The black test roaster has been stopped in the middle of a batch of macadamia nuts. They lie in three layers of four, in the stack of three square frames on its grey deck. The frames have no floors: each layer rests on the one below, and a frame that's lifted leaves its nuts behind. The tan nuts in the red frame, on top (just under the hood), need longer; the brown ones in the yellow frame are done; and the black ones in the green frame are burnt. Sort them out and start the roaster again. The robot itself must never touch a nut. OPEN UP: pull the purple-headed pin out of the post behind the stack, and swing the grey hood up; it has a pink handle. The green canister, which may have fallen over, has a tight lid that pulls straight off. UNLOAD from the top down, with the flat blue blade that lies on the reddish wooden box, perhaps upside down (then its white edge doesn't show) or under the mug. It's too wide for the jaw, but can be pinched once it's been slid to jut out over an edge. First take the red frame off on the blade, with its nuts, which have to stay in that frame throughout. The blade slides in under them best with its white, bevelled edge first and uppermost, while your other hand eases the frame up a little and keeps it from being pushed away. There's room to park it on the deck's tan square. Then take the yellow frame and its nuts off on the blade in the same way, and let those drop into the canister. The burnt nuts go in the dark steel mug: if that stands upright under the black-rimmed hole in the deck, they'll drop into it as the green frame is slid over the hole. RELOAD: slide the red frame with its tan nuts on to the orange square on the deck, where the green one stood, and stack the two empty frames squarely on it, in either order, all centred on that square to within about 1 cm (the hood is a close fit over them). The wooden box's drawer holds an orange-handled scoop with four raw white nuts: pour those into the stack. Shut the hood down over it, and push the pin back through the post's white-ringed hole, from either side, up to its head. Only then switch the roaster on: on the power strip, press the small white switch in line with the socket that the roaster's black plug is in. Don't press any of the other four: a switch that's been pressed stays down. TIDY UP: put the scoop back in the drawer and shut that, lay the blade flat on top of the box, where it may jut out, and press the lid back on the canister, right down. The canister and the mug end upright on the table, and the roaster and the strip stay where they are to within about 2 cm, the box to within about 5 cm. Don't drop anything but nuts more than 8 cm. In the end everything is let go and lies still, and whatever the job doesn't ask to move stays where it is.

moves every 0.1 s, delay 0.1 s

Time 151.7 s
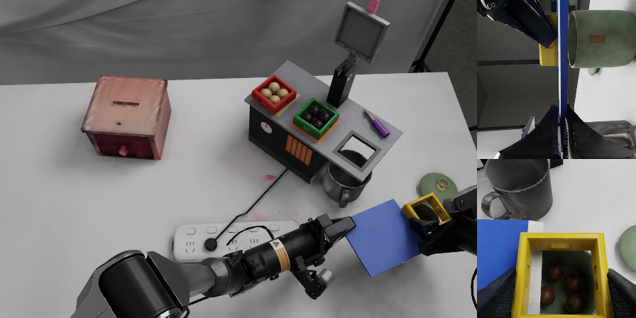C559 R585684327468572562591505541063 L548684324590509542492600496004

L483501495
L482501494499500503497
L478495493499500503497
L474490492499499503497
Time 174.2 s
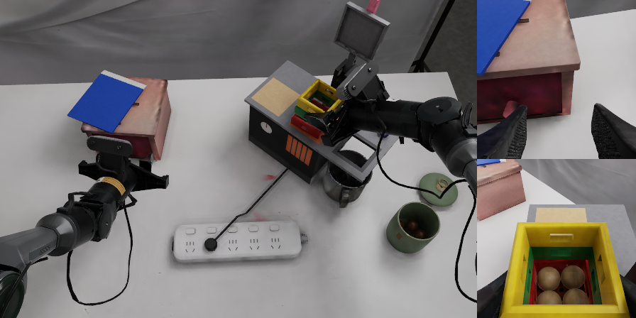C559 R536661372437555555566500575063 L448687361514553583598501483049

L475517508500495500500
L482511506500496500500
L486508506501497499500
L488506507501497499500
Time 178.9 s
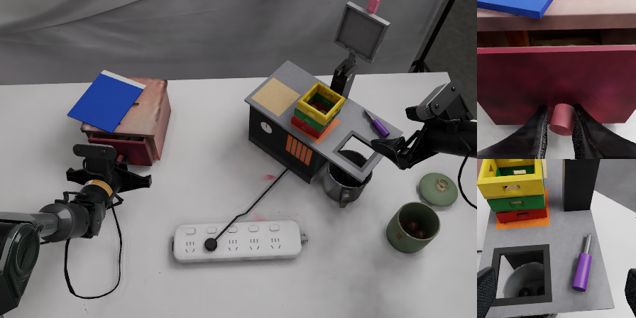C559 R569661359445563556573502569098 L436702366507555583600500491019

R539523494493505496500 L498500475
R539523496494505496500 L498500475
R538525497494505496500 L498500476
R538526499494505496500 L497500476
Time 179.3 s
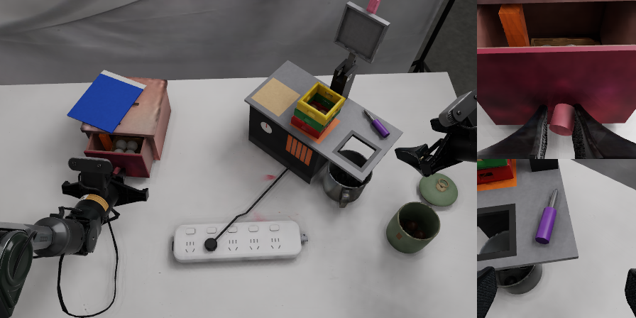C559 R583668358452569555578504563098 L435702358507555583600500491019

R538527499494506495500 L498500475
R537530498495506494500 L498500478
R536532497495507494500 L498500480
R535533497495507494500 L498500482
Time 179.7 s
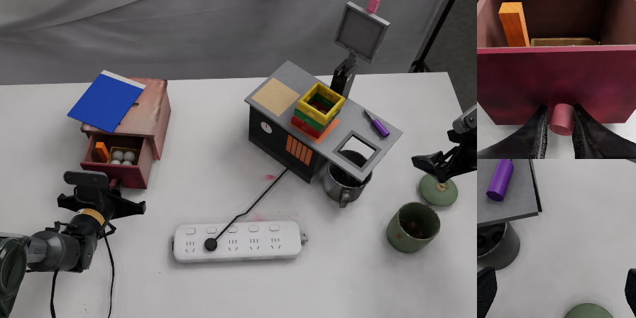C559 R594677358459574553582504557098 L435702352507555583600500491019

R530535493495506494500 L499500487
R524534490495505494500 L500500492
R519532488495504494500 L500500495
R515528488495503495500 L500499496
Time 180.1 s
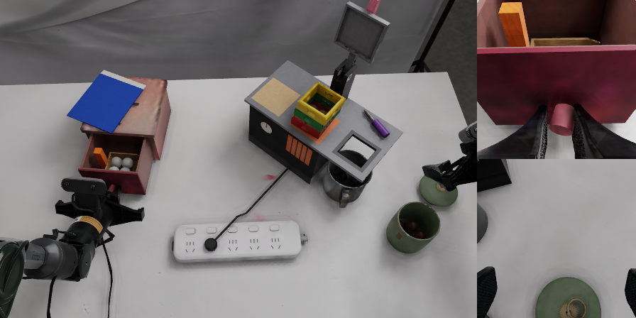C559 R602687357467579552586502551098 L434702350507554584600500491019

R511521490496502496500 L500500496
R508518489497501497500 L500500496
R506516489497501498500 L500499497
R505515488497501498500 L500500498
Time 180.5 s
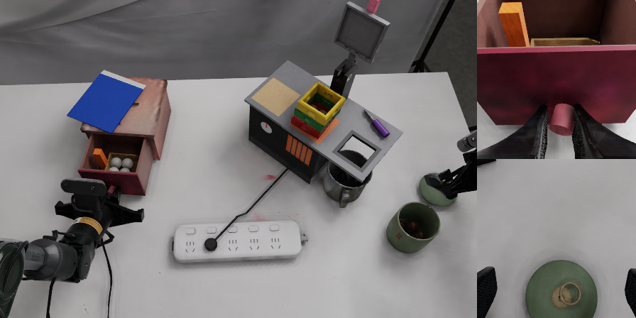C559 R604691356471581551587501549098 L434702349507554584600500491019

R504514489498501498500 L501500499
R504513490
R504512491498501498500
R503511491
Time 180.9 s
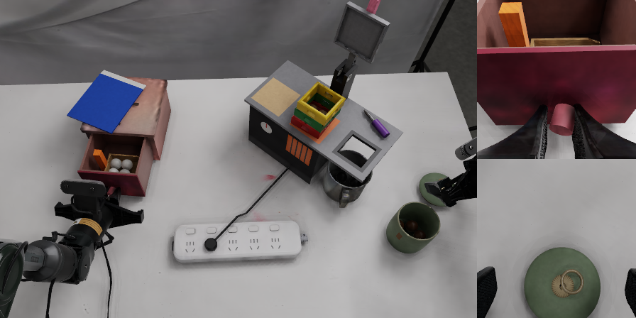C559 R605695353473582550587499549098 L434702349507554584600500491019

R503509493
R502507494
R501505495
R501504496
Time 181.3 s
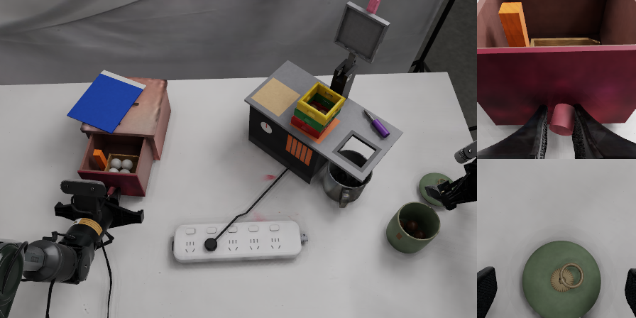C559 R605696353474583550588499548098 L434702349507554584600500491019

R501504496
R501504496
R500503496
R500502497
hold
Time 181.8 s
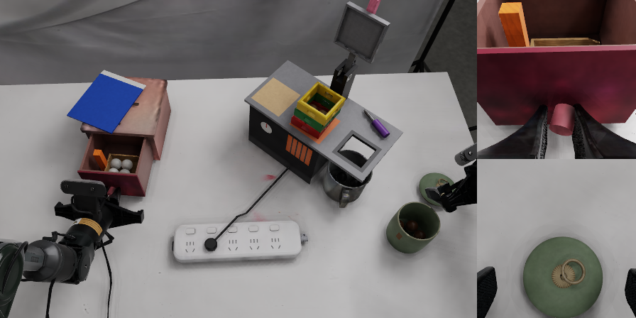C559 R606697351474583549588499548098 L434702349507554584600500491019

hold
hold
R500505502 L500500500500499500514
R499510503 L500500500500499500514
R499515503 L500491494499500500511
